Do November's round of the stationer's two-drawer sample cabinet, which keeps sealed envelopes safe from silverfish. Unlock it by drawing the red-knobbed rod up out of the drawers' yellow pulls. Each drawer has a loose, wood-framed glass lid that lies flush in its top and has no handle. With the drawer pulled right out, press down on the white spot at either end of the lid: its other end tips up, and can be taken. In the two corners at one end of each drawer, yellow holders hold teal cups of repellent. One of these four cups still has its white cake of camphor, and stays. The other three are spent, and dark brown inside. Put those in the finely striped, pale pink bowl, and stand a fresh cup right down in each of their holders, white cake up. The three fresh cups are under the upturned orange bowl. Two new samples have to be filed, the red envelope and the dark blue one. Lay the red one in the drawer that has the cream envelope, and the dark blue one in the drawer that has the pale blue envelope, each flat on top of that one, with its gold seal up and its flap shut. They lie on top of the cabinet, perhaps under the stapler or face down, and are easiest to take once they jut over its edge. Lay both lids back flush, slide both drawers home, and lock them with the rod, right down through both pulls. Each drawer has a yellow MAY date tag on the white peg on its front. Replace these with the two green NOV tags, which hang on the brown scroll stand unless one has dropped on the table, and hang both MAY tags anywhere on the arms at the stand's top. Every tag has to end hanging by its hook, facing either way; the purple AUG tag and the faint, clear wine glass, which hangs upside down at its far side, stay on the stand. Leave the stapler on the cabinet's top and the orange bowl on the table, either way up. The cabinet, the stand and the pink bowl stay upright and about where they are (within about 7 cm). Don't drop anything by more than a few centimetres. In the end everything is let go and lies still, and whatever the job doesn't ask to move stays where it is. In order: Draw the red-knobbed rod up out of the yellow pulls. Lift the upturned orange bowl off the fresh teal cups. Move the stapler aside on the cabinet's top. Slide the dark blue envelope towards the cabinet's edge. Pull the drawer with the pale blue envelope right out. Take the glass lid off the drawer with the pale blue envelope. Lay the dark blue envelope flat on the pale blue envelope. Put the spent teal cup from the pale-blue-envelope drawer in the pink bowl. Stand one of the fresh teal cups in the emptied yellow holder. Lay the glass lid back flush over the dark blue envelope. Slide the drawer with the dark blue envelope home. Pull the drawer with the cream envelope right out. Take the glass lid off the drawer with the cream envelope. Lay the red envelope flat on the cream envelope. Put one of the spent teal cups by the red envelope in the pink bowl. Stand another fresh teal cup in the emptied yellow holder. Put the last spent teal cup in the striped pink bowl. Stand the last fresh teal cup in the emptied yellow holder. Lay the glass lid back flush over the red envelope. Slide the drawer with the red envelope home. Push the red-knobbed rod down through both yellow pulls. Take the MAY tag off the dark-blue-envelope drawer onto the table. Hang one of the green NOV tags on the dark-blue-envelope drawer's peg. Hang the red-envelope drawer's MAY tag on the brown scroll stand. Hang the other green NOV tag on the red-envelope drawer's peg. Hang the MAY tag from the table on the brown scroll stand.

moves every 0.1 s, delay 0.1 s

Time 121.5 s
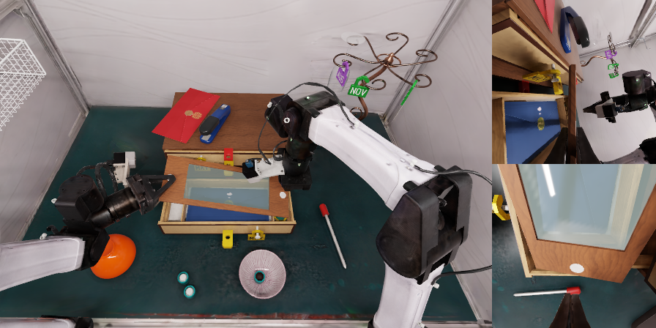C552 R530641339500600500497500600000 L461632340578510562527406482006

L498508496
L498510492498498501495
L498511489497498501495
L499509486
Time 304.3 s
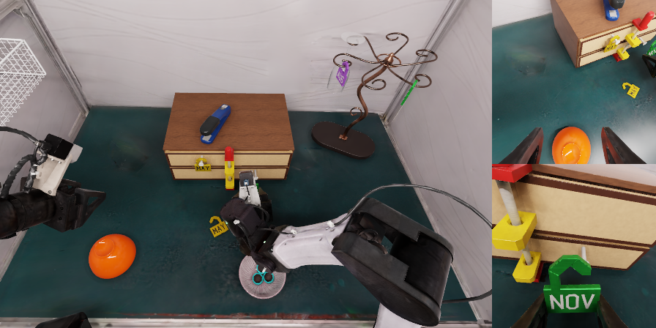C552 R508661347502538592598482505043 L426615320527567569593501463056

R496519517501503500500
R499513519502503500500
R501507515
R501506509
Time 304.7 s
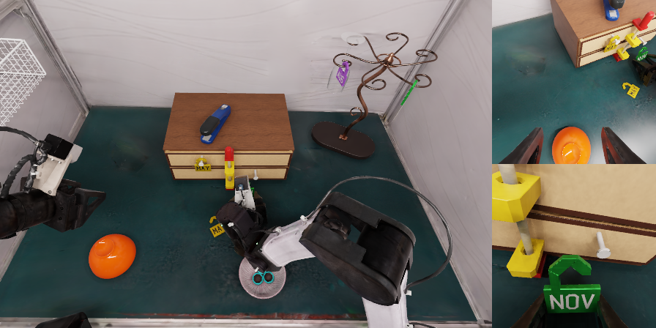C552 R507666352504536593599483502043 L426615320527567569593501463056

R500505504
R499505503
R500506502
R500506502
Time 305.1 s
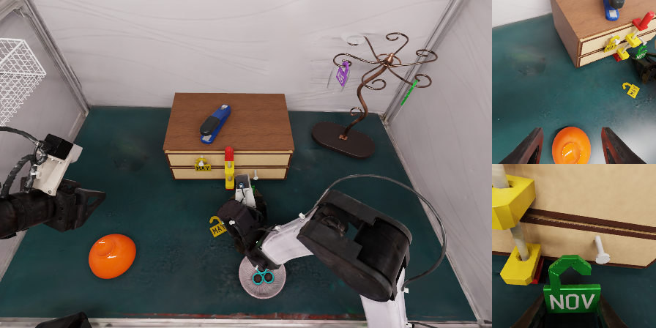C552 R507666352504536593599484502043 L426615320527567569593501463056

R501506502
R501505501
R502503500
R502502500
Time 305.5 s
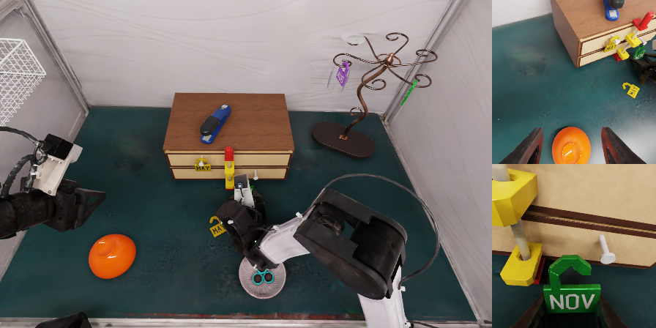C552 R507667353504536593599483502043 L426615320527567569593501463056

R502502500
R502501500
hold
hold
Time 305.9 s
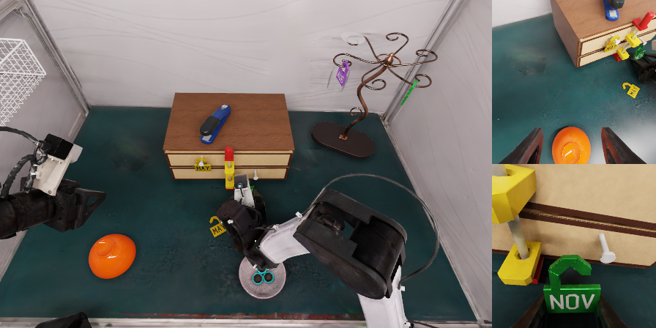C552 R507667353505537593598482502043 L426615320527567569593501463056

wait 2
R500499504
R500498508500499500500
R499498513
R499499516
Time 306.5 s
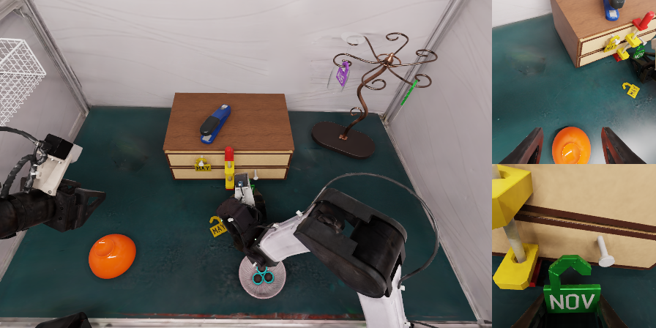C552 R508666355506536593598482501044 L426615320527567569593501463056

R497500515
R496501514
R495501508
R495501504
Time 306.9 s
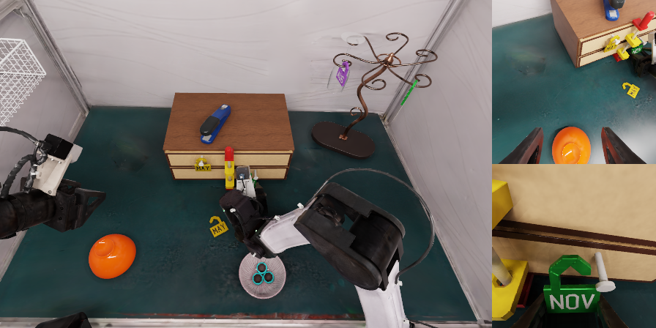C552 R508666360506537593598481501044 L426615320527567569593501463056

R496499501
R498496502
R500494503
R501491504
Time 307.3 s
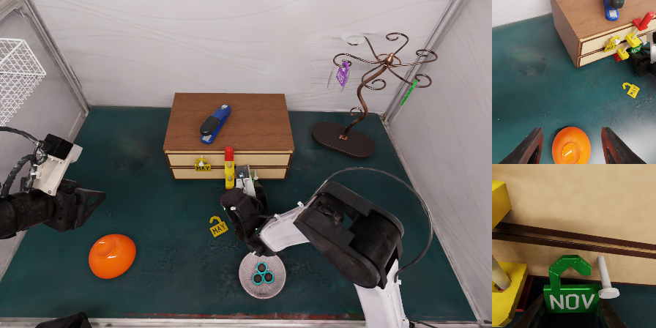C552 R509667360506537593598481501044 L426615320527567569593501463056

R500491503
R497491501
R496490500
R495490500501499503500
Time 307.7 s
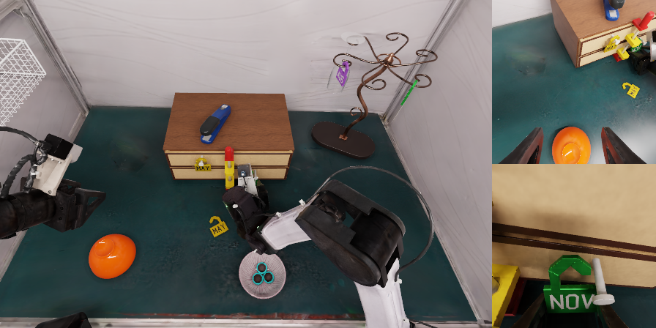C552 R510667361507538592598480501044 L426615320527567569593501463056

R495489500501499503500
R495489500501499503500
R495489500502499503500
R495489500502499503500
R497492500
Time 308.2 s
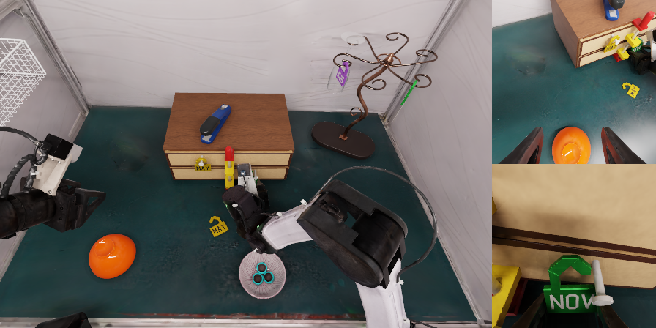C552 R510666361506538592598480502044 L426615320527567569593501463056

R498496501
hold
R499498500
R499498500
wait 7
R502497501501500504500
R503496501501499507500
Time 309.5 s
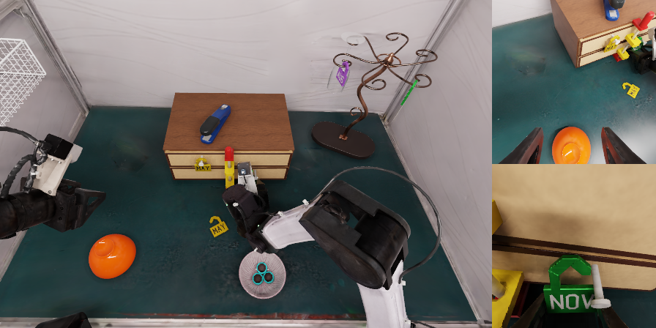C552 R509665361505538593598482502044 L426615320527567569593501463056

R507496501500499510500
R510496500500499511500
R512497501500501510500
R512498501501501508500
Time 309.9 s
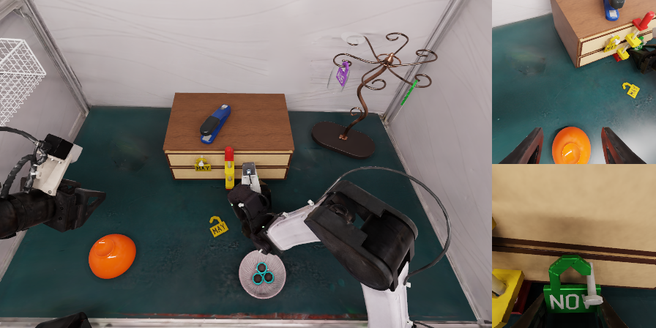C552 R511665360500538592599491504044 L426615320527567569593501463056

R508498501501501506500
R506498501501501503500
R503501500501501504500
R503504499501501505500
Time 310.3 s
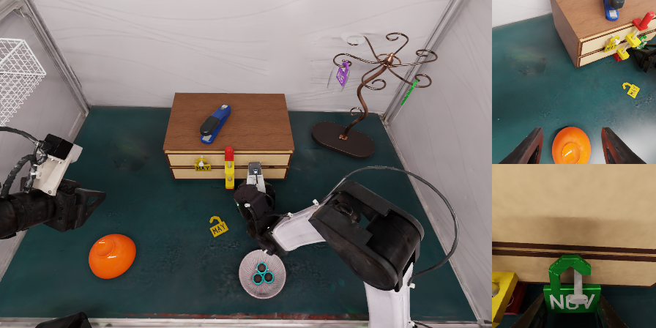C552 R512664360499538592600495504044 L426615320527567569593501463056

R503507498501501504500
R503511497500501503500
R503511498
R504511498
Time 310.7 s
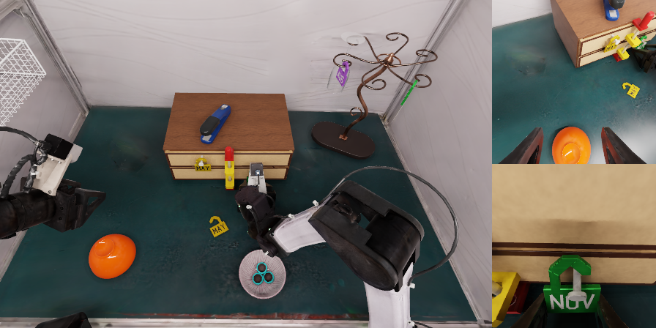C552 R512664360497537593600500503044 L426615320527567569593501463056

R504511499
R504511499
R504511499
R504511499
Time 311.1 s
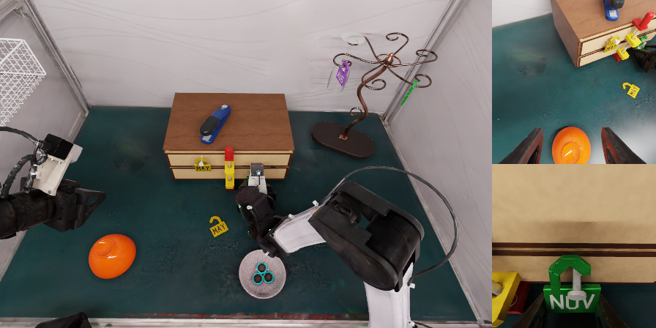C552 R512664360497537593600501503044 L426615320527567569593501463056

R504511499
R504511498498501498500
R505510498497501497500
R505510497497501497500
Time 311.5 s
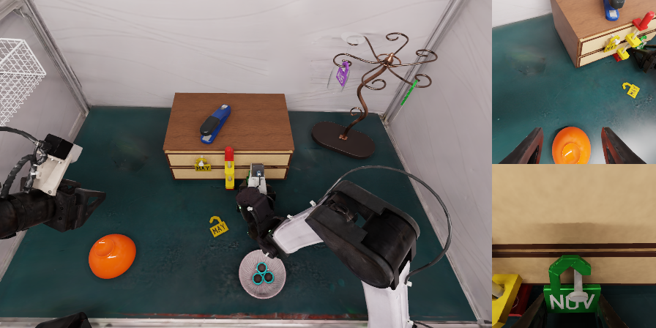C552 R511665360496535593600502503044 L426615320527567569593501463056

R505509497497501497500
R504508498497501497500
R503506498498501497500
R502503499
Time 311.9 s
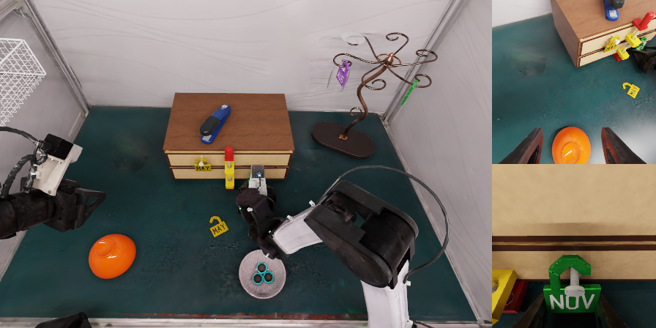C552 R512666360498537593600500502044 L426615320527567569593501463056

hold
hold
hold
hold
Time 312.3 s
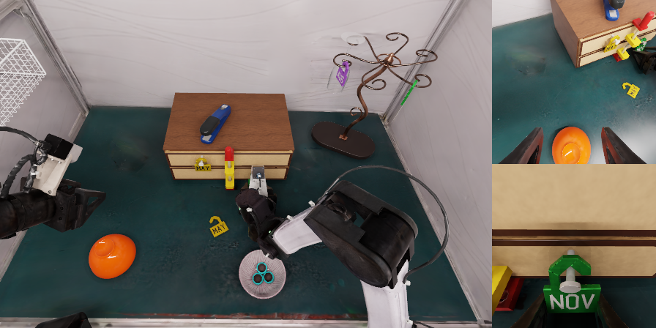C552 R513667359499538593600499502044 L426615320527567569593501463056

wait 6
R499499500500499500514
R499499500500499501515
R499499500500499500510
hold
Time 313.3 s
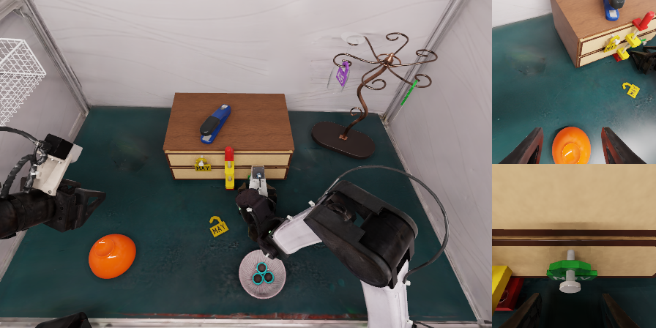C552 R513667359499538593600499502057 L426615320527567569593501463056

hold
hold
R500498494500500500500
R502496488500501500500
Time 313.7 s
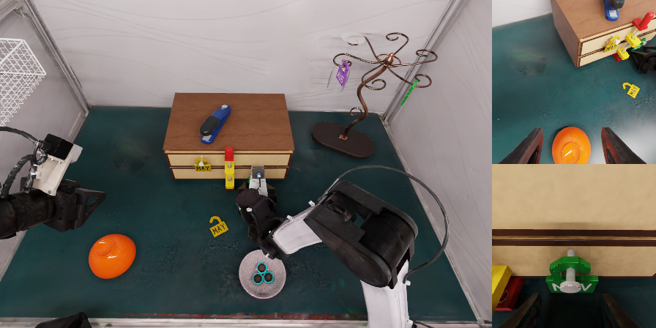C552 R513667359499538593600499502057 L426615320527567569593501463056

R504491476500502499500
R506484468501503499500
R503462460506503500500
R503446458510503501500
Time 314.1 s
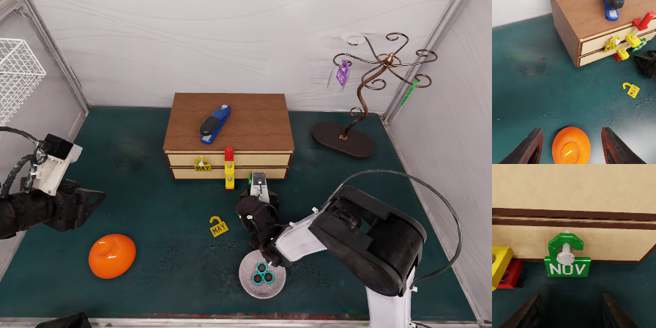C552 R514666353500539592600496502057 L426615320527567569593501463056

R481440463514503502500
R458440471516502502500
R435461487515502501500
R425477501513502501500
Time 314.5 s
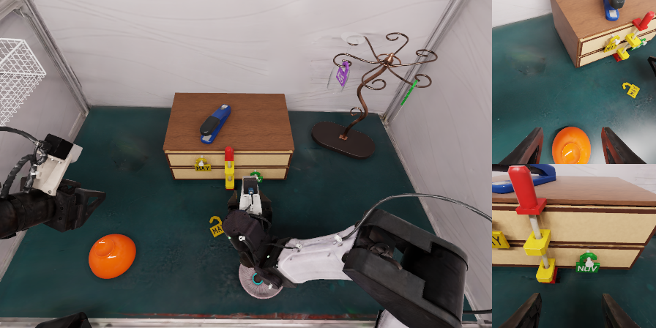C552 R500646341495523597600500505057 L426615320527567569593501463056

R434499514510504499500
R446509518508504499500
R464505515506504500500
R475501511505503501500
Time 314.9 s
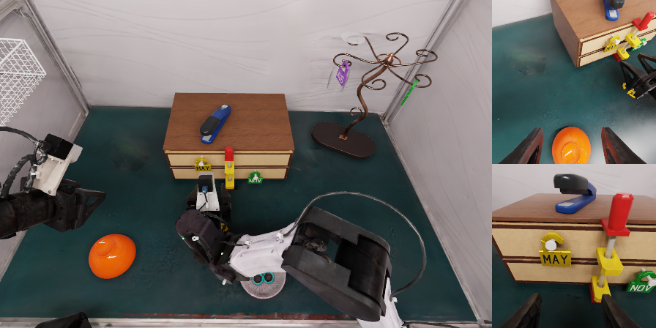C552 R479649347496516599600498504057 L426615320527567569593501463056

R488497504504502502500
R494497501503502502500
R498498499
R498499498
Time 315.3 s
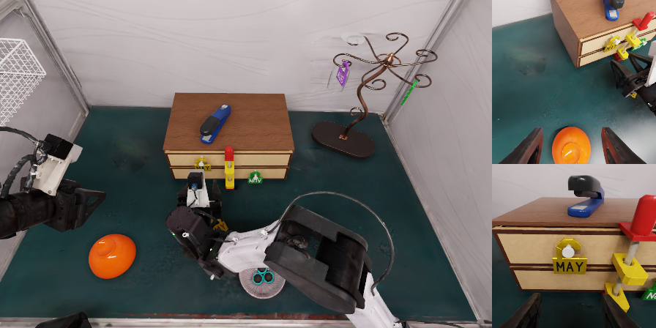C552 R477648349498513599600499503057 L426615320527567569593501463056

R498499498
R498500498
R497500498
R497500498
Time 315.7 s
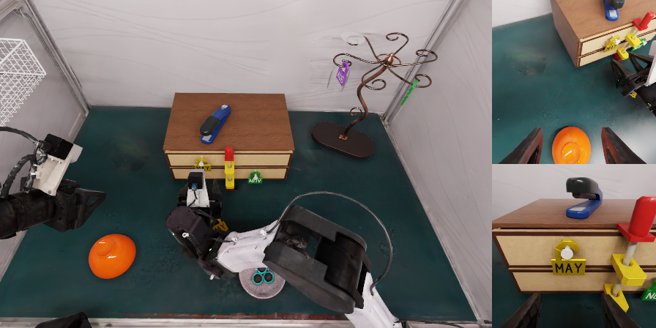C552 R477648349499512599600500501057 L426615320527567569593501463056

R498500498
hold
hold
hold
